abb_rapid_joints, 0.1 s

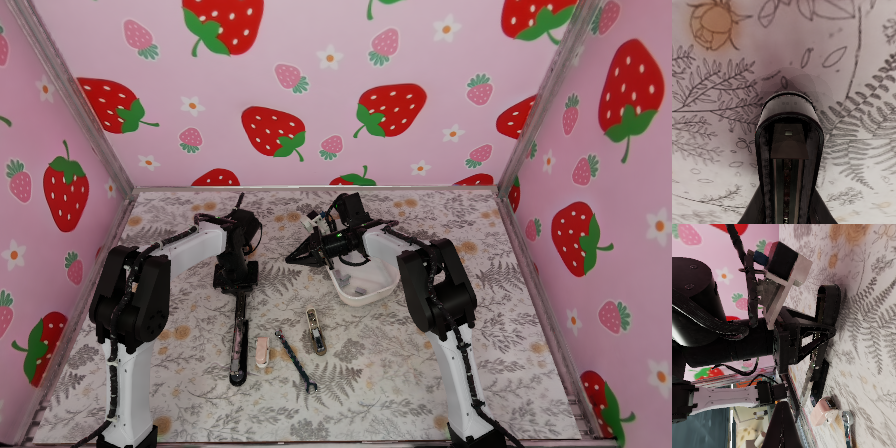R joints 24 132 96 -15 -70 42, 408 42 123, -17 95 -27, 2 -27 -96, 0. L joints -20 125 92 -58 0 -24, 380 173 19, -1 1 -100, 8 -100 -1, 26. Camera -121 -59 885, 64 0 -77, -1 -100 0
T_ROB_R: MoveAbsJ [23.8,131.9,95.8,-15.2,-69.5,42.0], vmax, fine, tool0;
T_ROB_R: g_MoveTo 0.0;
T_ROB_L: MoveAbsJ [-19.8,124.8,91.6,-57.8,-0.5,-24.1], vmax, fine, tool0;
T_ROB_L: g_MoveTo 25.5;

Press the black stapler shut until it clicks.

T_ROB_R: MoveAbsJ [23.8,131.9,95.8,-15.2,-69.4,42.0], vmax, fine, tool0;
T_ROB_L: MoveAbsJ [-20.2,122.8,89.2,-53.9,-2.2,-24.6], vmax, fine, tool0;
T_ROB_L: g_MoveTo 8.1;
